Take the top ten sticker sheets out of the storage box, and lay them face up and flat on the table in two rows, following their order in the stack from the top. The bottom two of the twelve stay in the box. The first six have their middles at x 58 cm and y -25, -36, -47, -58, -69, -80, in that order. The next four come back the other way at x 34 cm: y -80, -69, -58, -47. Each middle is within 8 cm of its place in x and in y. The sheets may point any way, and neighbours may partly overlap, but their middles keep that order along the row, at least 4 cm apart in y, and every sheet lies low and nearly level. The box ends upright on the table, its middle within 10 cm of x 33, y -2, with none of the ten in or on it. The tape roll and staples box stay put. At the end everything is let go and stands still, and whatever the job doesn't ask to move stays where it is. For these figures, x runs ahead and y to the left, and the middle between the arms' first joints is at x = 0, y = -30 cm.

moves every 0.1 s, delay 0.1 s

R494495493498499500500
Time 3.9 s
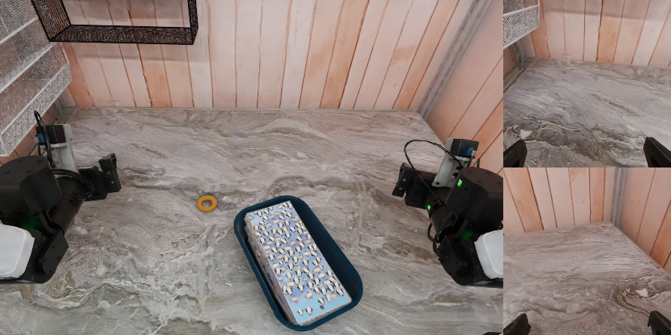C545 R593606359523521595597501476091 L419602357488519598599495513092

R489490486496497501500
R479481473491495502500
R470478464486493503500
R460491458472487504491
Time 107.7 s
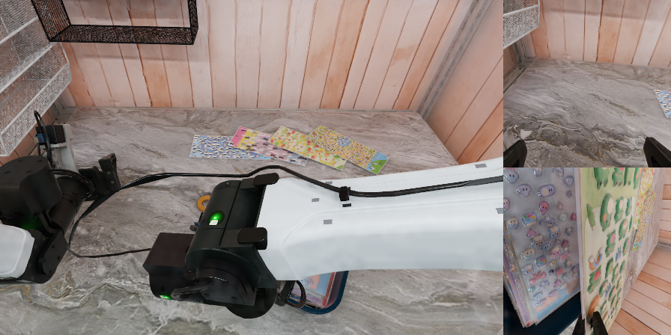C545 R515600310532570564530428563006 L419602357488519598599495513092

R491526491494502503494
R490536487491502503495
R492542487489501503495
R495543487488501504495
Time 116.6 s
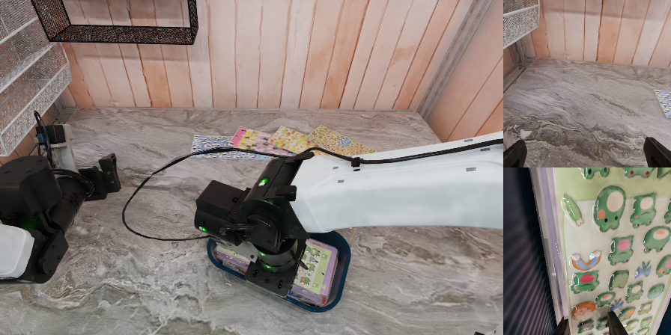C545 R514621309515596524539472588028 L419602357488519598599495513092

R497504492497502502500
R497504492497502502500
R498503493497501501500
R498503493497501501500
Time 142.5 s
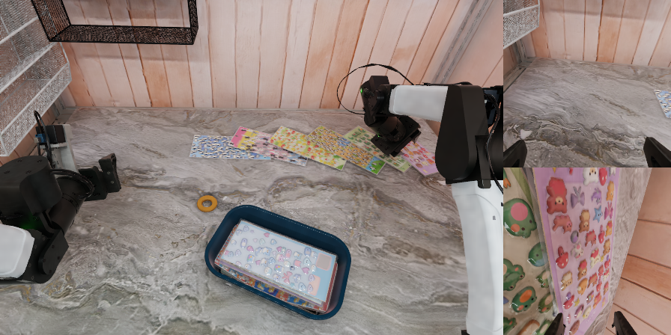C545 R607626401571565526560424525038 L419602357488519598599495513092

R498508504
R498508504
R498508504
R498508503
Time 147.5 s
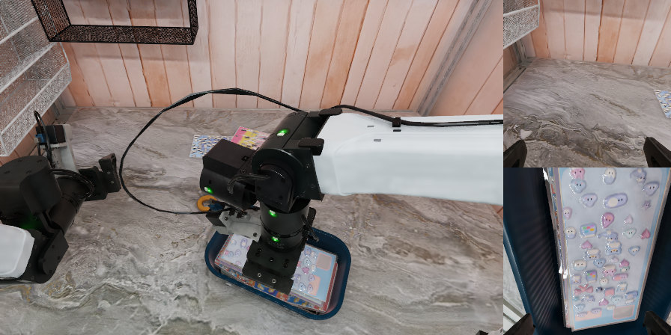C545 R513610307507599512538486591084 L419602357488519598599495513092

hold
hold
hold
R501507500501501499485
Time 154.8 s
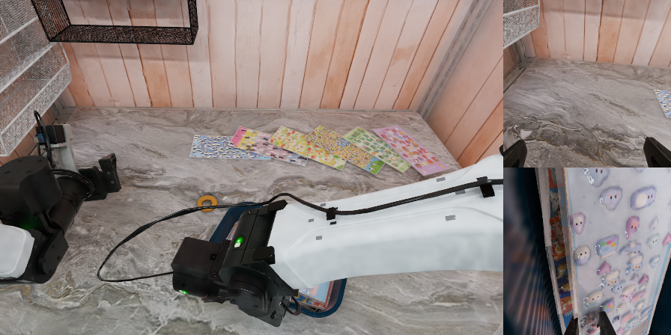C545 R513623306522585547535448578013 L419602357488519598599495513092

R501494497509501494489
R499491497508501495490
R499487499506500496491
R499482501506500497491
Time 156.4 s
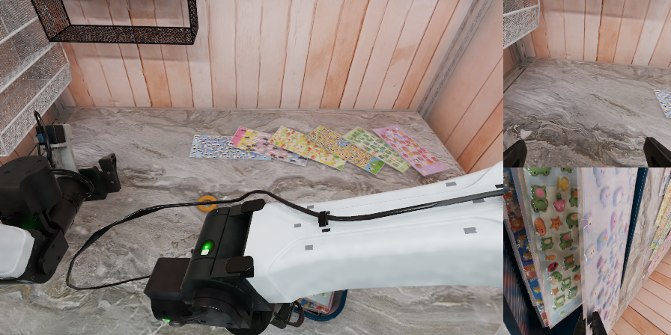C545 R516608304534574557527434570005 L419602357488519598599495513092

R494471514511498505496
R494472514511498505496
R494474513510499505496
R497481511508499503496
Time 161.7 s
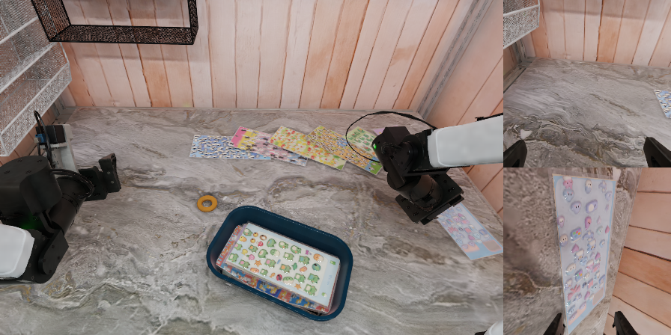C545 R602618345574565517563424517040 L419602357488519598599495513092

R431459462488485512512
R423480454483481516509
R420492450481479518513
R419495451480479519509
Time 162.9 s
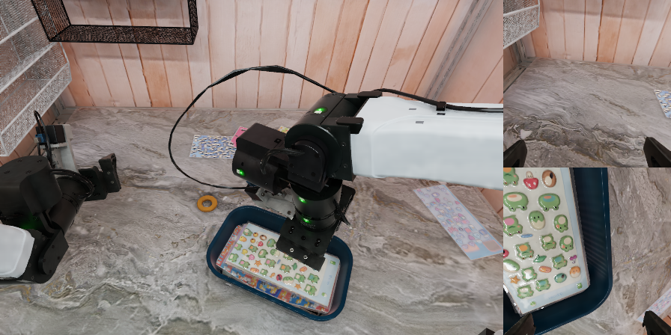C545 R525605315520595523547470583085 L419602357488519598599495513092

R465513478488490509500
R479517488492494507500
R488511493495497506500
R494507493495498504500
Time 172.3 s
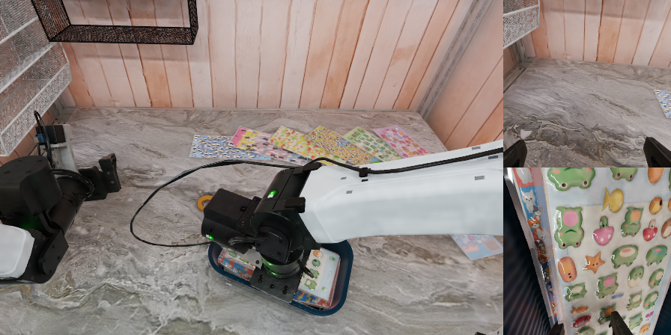C545 R516624309514595527540470587033 L419602357488519598599495513092

R495493486496500501500
R498493492498499500506
R501494497
R502494500
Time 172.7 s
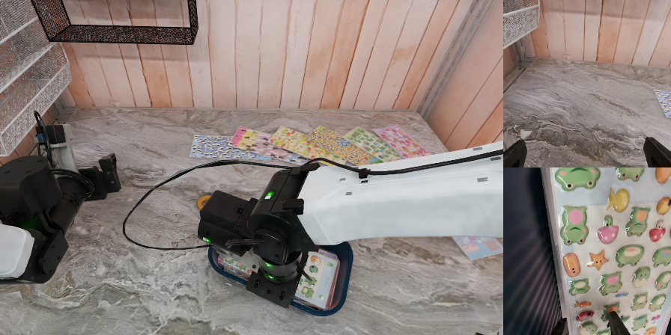C545 R514624305511597521541476588030 L419602357488519598599495513092

R502494500
R502494500
R502494500
R502494500
R502495502
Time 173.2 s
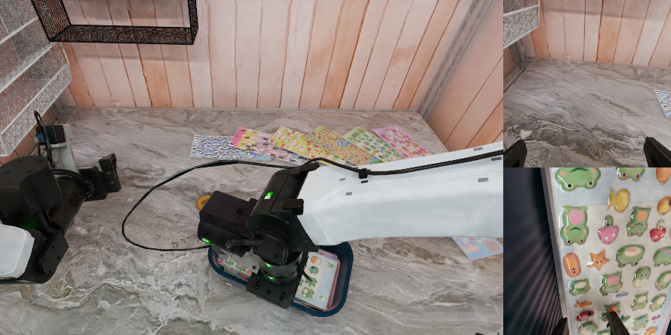C545 R514623305512597520540477589030 L419602357488519598599495513092

R501495503
R501495505503500500500
R500495505504500500500
R499496506504500500500
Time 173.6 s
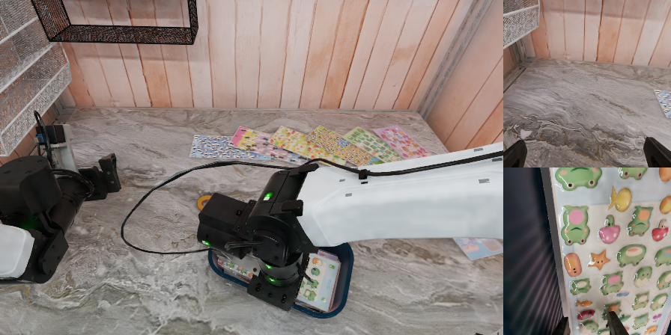C545 R514623304513597519539477589029 L419602357488519598599495513092

R499496505503500501500
R499496505503501501514
R498496506503501501500
R498497505503500501494
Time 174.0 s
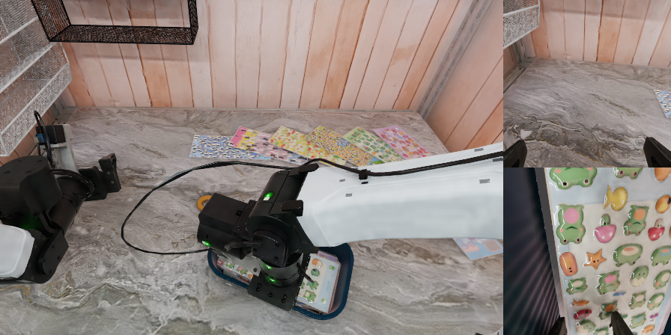C545 R515623304513597520539476589037 L419602357488519598599495513092

R498498503502500501486
R499499503502501501492
R499499502
R499499502
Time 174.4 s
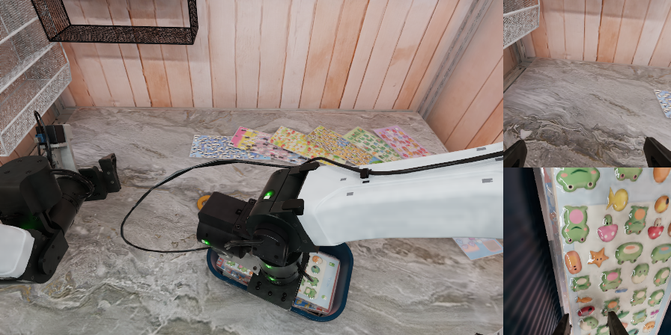C545 R514623305513597521539475589028 L419602357488519598599495513092

hold
hold
hold
hold
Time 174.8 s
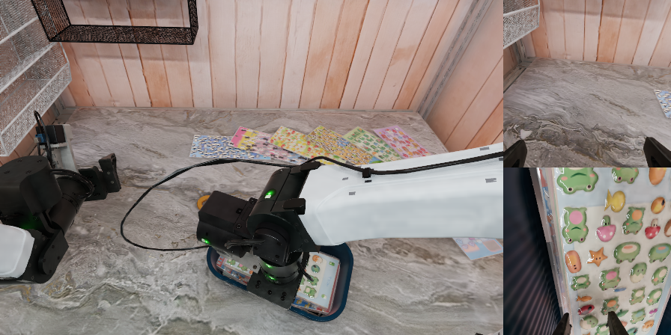C545 R514622305512597522540475588028 L419602357488519598599495513092

hold
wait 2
R500499498499500499505
R499497496498500499505
R500499497498500500515
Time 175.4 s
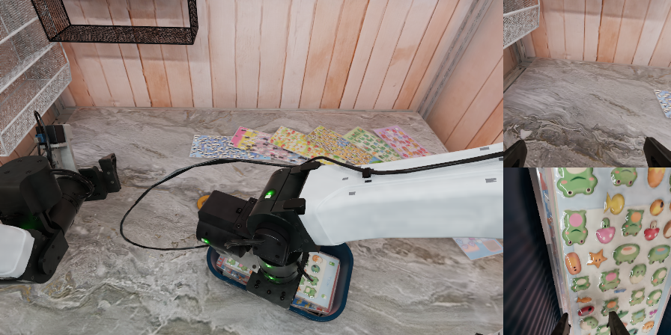C545 R514622305512597522540475588031 L419602357488519598599495513092

R501500499497499500512
R502504499497499500509
R501507499
R502508500
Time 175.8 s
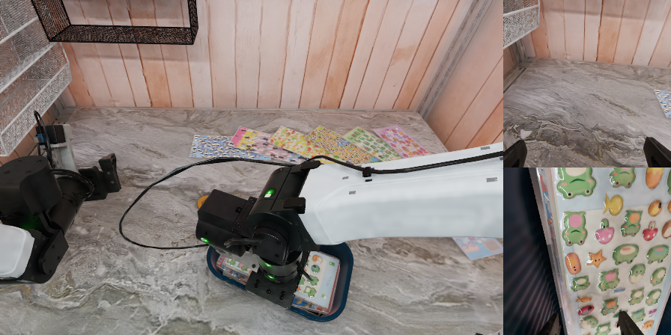C545 R514622305512597522541475588046 L419602357488519598599495513092

R503508500
R506508502498499498500
R507507504498498498500
R508506506498498497500
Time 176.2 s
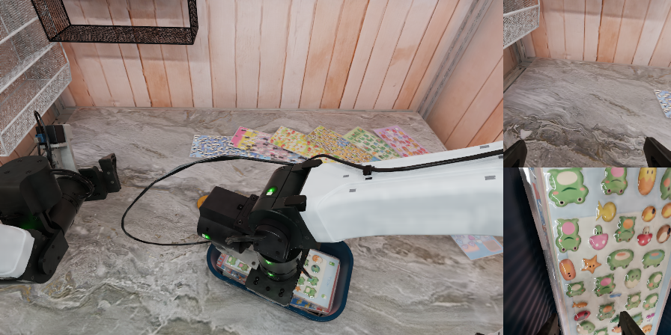C545 R513622306511597523542475587046 L419602357488519598599495513092

R509506507499498497500
R507506504499498497500
R506506501499498497500
R504506496498498497500
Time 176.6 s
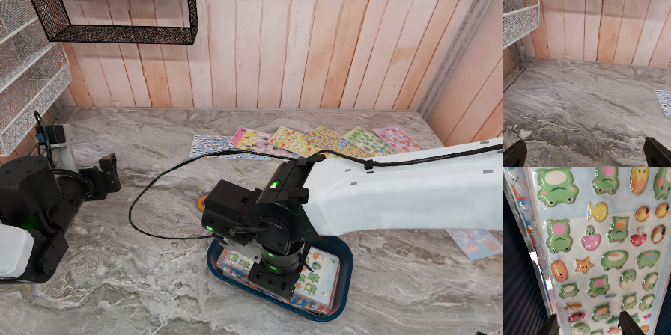C545 R514622308511597523542475587046 L419602357488519598599495513092

R502506492498498497500
R501506490498498497488
R501506489498498497488
R502508491498499497487
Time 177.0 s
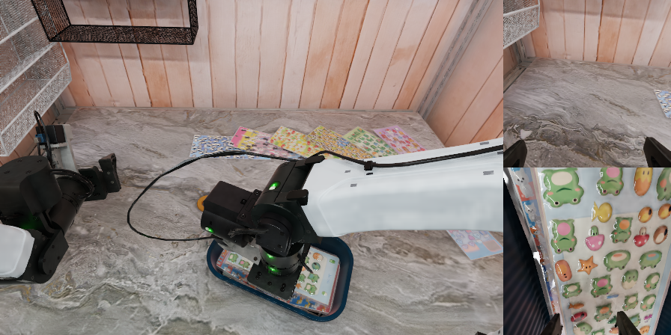C545 R514622308510597523541475588039 L419602357488519598599495513092

R504510493498499497493
R505509495498500497500
R505509495498500497500
R504508496498500497500
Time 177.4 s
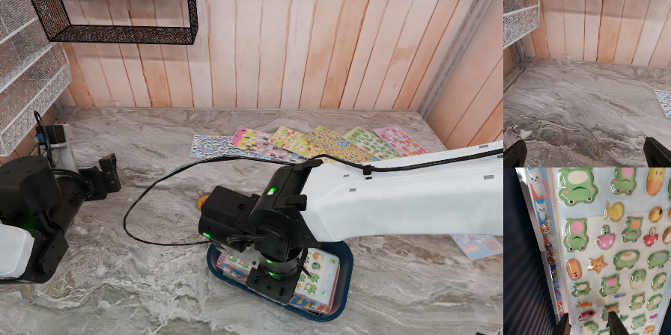C545 R513623307510597523541475588029 L419602357488519598599495513092

R504508496498499497500
R504508496498499497500
R504508496498499497500
R503507496
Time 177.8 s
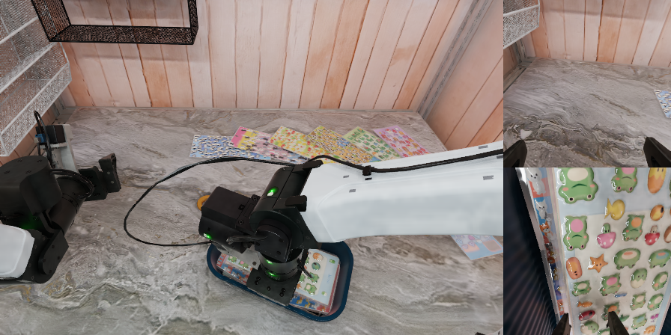C545 R514623307511597523541475588029 L419602357488519598599495513092

R503507497
R503506497
R501503499
R501503499
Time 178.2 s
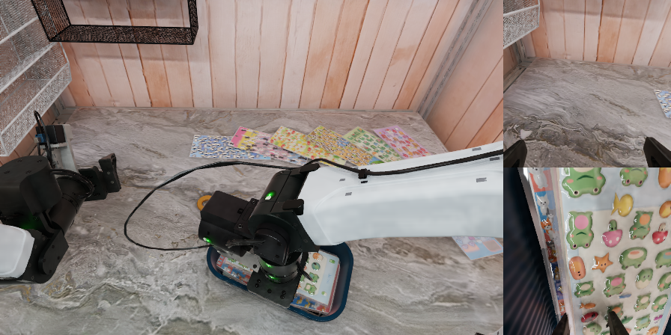C545 R514624306512597523540474588029 L419602357488519598599495513092

R501503499
R501503498
R501503499
R501502499
R501502499
R501502499
R501502499
R501502499
R501503498501500499500
R501504498503500499500
R501504497506500498493
R500504496508501497493
R499504495511501495489
R499504495514502493491
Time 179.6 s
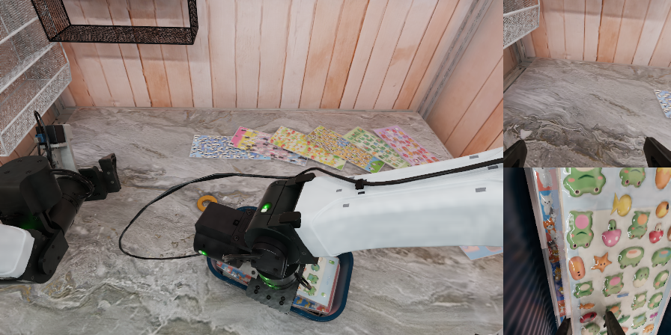C545 R514624306514594530537467587024 L419602357488519598599495513092

R500502496515502493494
R501499498513503494500
R500498497511503496481
R500498495510503495482
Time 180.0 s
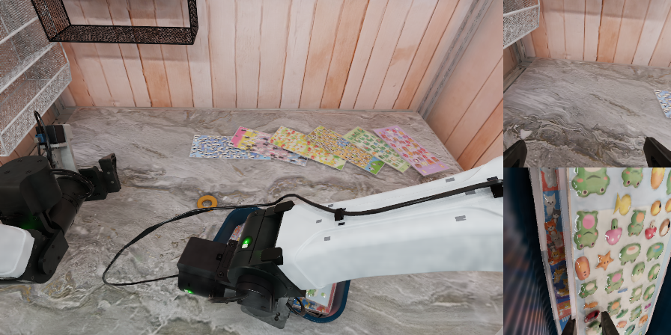C545 R513624305520587545534451580017 L419602357488519598599495513092

R500495495509502495485
R501492496508502496486
R501487498505502497486
R501483498504502498490
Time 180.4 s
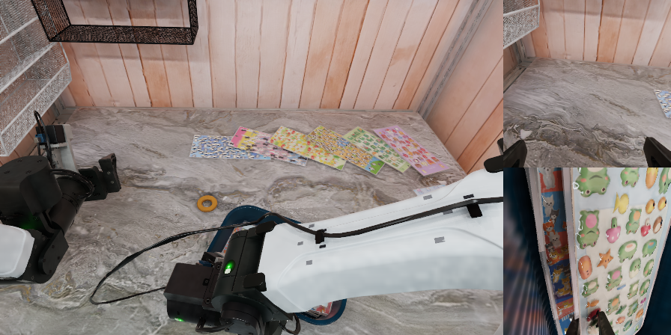C545 R513623304524581553532442575013 L419602357488519598599495513092

R501479498503502499488
R500476497503501500491
R500469500504501500491
R499462502506501500492
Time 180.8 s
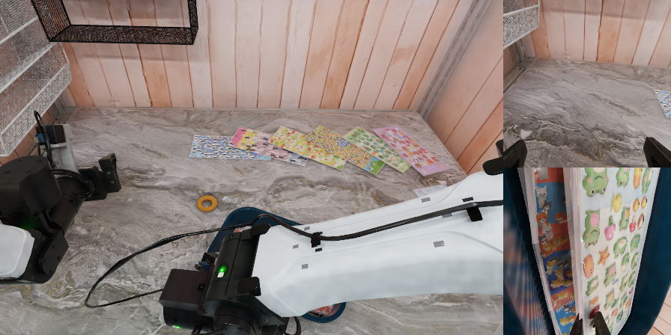C545 R514620303528579554531439573008 L419602357488519598599495513092

R500453508509501500492
R503445513512500499493
R505444516514500499493
R506444517515500499494
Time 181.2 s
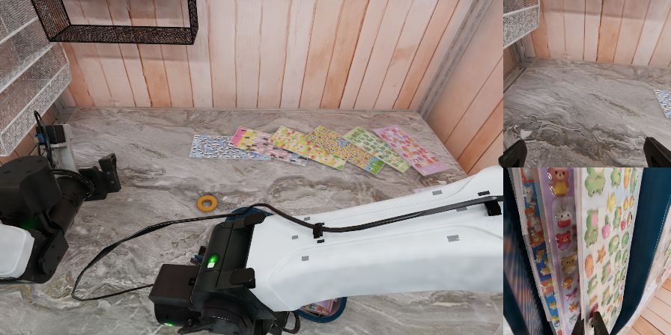C545 R514614304530577556529437572007 L419602357488519598599495513092

R505453514512500501494
R504461511510500502494
R503467509509500504494
R501470508508500505494
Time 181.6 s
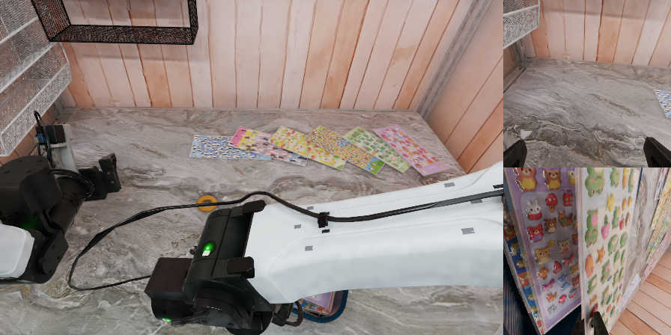C545 R515608305533573560525432569006 L419602357488519598599495513092

R499471508508500505494
R499472508508500506494
R499476507507500505494
R500484505505500503494
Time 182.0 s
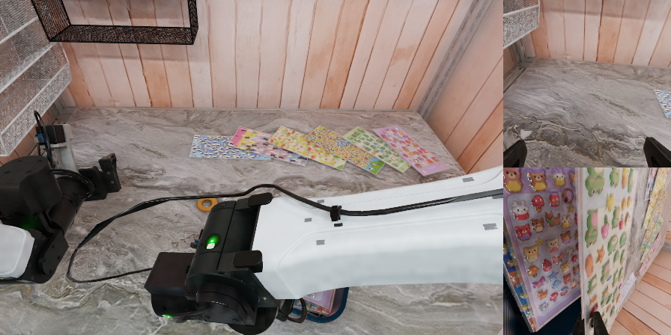C545 R515603307531571563527430566006 L419602357488519598599495513092

R500494502
R499500501
R499502500
R499503500
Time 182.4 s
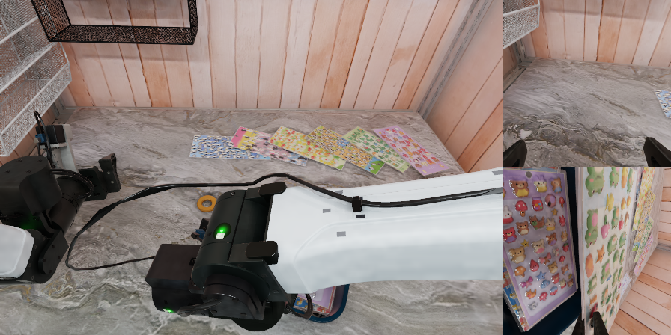C545 R515600308530570565529428563006 L419602357488519598599495513092

R499503499
R499503499
R499503500
R499503500
R499503500
R499503499
R499503499
R497509497498500501494
R495516494496500502494
R493527490494500503494
R492536486491500503494
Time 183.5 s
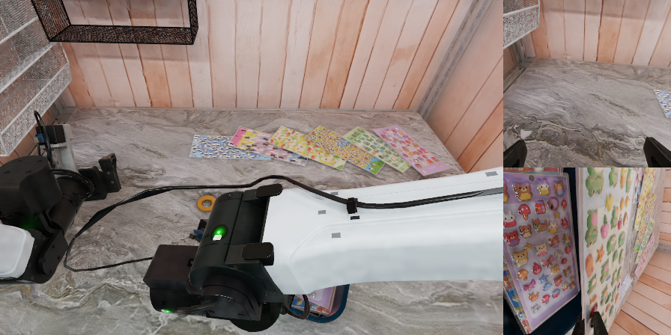C545 R514601308529570565529429564006 L419602357488519598599495513092

R494541486489499503494
R495540487488499505494
R496533490488499505494
R496528492489499505494
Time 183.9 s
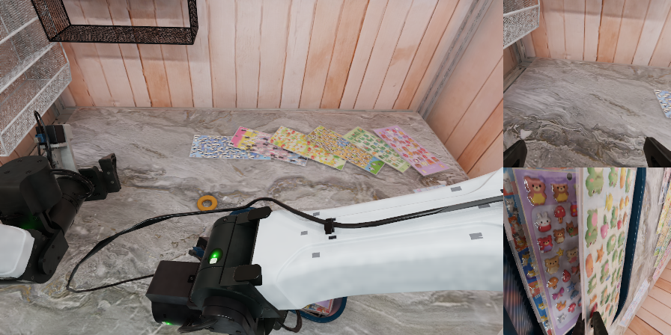C545 R513611305528576559531434569006 L419602357488519598599495513092

R496519494492499504494
R499513496494499502494
R500509496495499501494
R501508496495500500494
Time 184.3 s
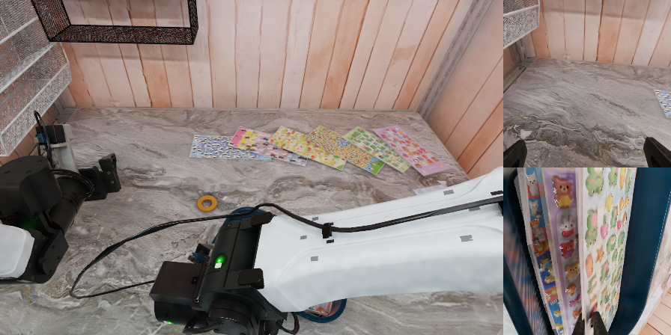C545 R512615304525579556533439572006 L419602357488519598599495513092

R502507496496500500534
R502506496496500500534
R502505497497500500525
R502503498
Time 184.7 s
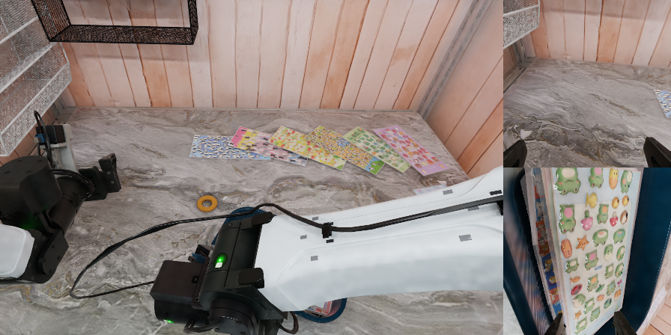C545 R512616303524581554533441573038 L419602357488519598599495513092

R502501499
R501501498
hold
hold
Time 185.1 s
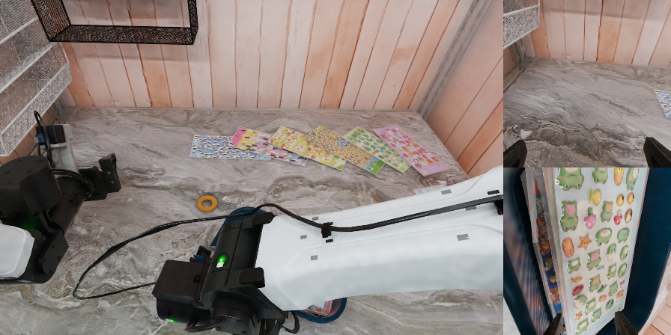C545 R512617303525581553533441574039 L419602357488519598599495513092

R499491497
R499482495
R500474499491500504517
R501467504483500508517
R502464510474500513532
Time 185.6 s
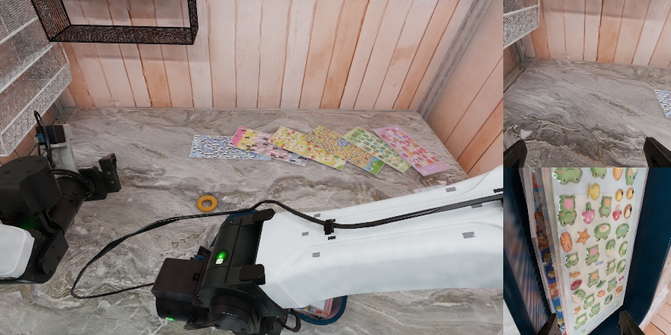C545 R512615302525584549533445577051 L419602357488519598599495513092

R505465514469500514523
R504478510471497512523
R502492503474495510512
R500504496483493506507
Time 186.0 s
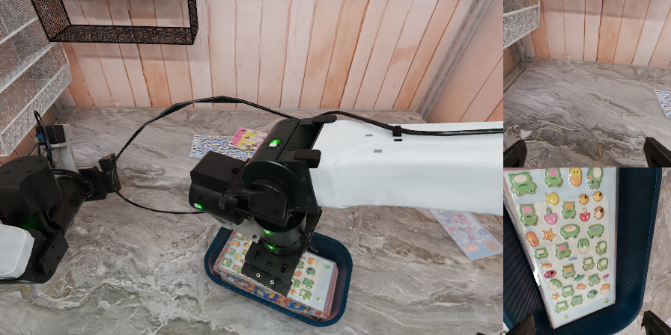C545 R515608309515596523544473585085 L419602357488519598599495513092

R497509494490494505500
R496507495496495503500
R497503498499497502500
R495498501501498502500
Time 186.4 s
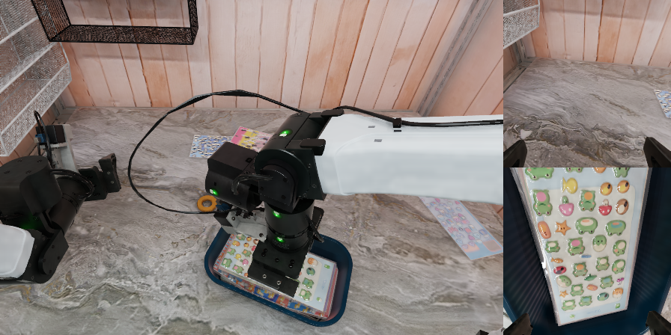C545 R516611307511599511541485590089 L419602357488519598599495513092

R496496502
R497496502
R497496502
R497496502
R497496502
R498496502
R498496502
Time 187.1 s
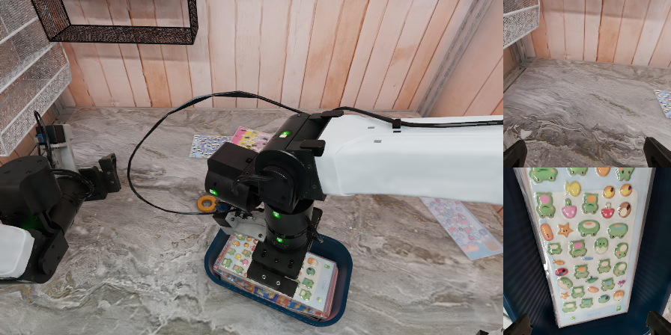C545 R515611307510599511541485590089 L419602357488519598599495513092

R498496502
R498497502
R498497502
R499498501
R499498501
hold
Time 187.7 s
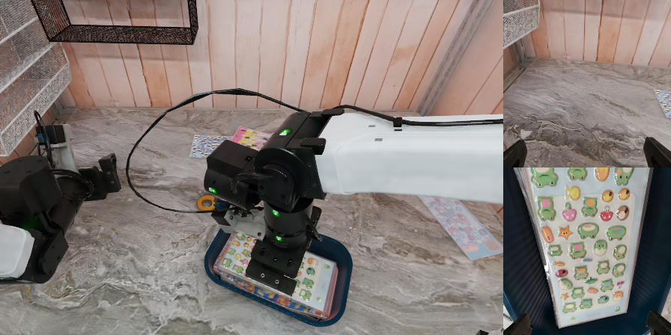C545 R515610308510599512541485590089 L419602357488519598599495513092

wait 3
R501506499500499501492
R501513497500498501492
R502523495500497501495
R504533493499497500500
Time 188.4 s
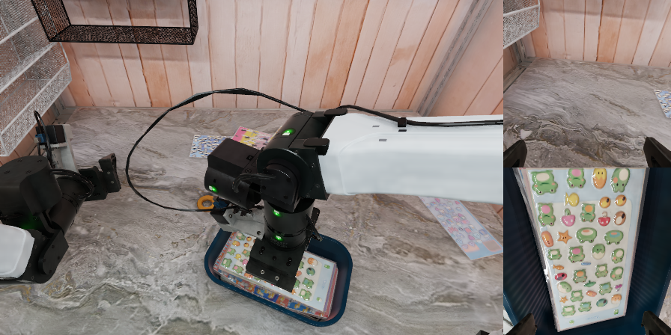C545 R514611308507599514540485590082 L419602357488519598599495513092

R503535494499497499500
R501533497
R499527499
R501525499
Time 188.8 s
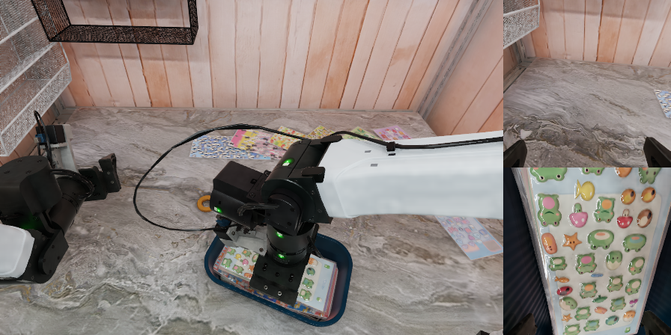C545 R515618307507599514538484591082 L419602357488519598599495513092

R502520498
R504518497498499497500
R506516497497499497500
R507517496497500496500
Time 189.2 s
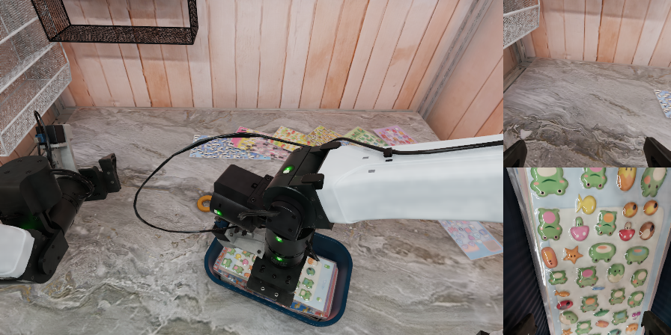C545 R513620308504599516538484591082 L419602357488519598599495513092

R508516495497500496500
R508515495497500496500
R507513496497500496500
R504508498498500497500
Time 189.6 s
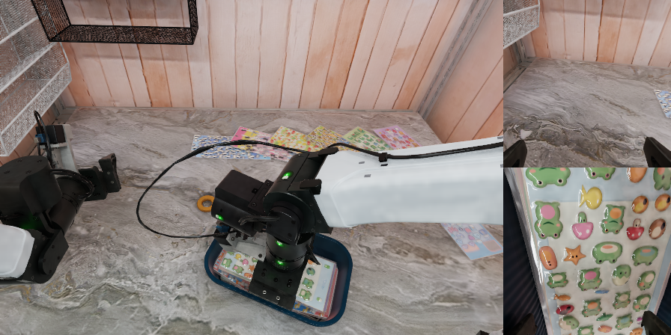C545 R514622307506599515537484591082 L419602357488519598599495513092

R501504499
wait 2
R500500499501500499500
R500500499503500498500
R501500500505500498485
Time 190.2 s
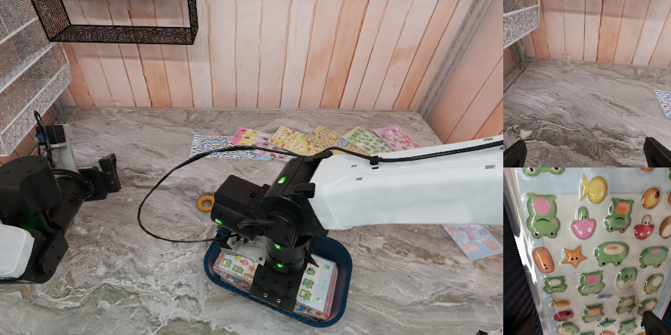C545 R515624307507599514537484592082 L419602357488519598599495513092

R501500500506500497485
R502500503507501497481
R502499506508502497489
R502499506506502498487
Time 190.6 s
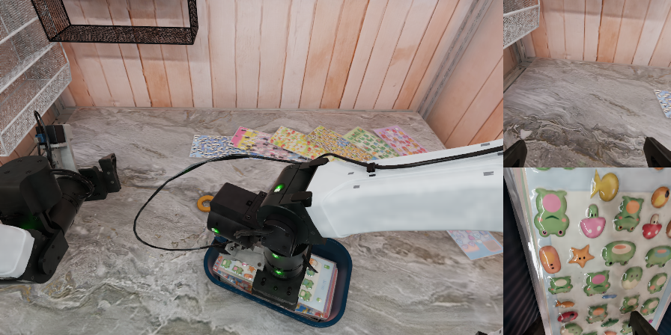C545 R515624306509598518535480592060 L419602357488519598599495513092

R502499505505502499492
R501499504504502500495
R501499503503502500500
R501499503503502500500
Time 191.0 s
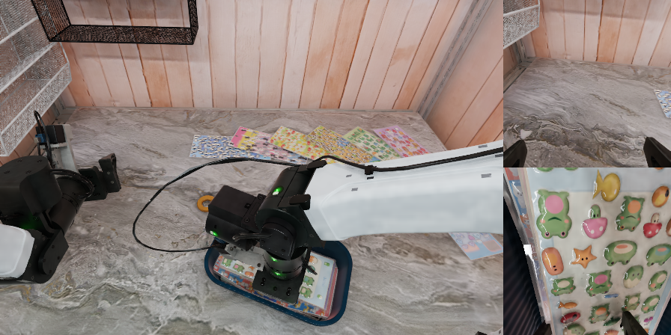C545 R515624307510597520534477591050 L419602357488519598599495513092

R501498502502502500500
R500499499
R498499495
R497498491501500500482
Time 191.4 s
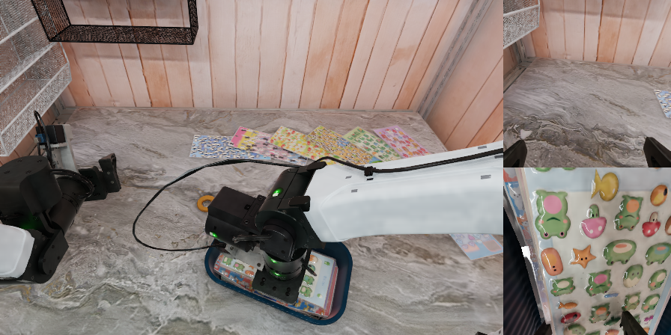C545 R515624307511597522536475590049 L419602357488519598599495513092

R495497488500500500482
R496499490499500500484
R498503492497501501492
R499504493496500501495
